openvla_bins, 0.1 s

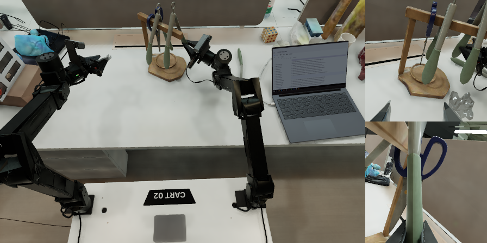R 11 -338 963, -83 -56 3, 56 -82 10, 15. L -294 -228 815, 58 -58 57, 81 31 -50, 46. Camera 847, 0 -48 -88

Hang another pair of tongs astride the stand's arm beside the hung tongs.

126 128 129 127 128 127 0 128 128 128 128 128 128 131
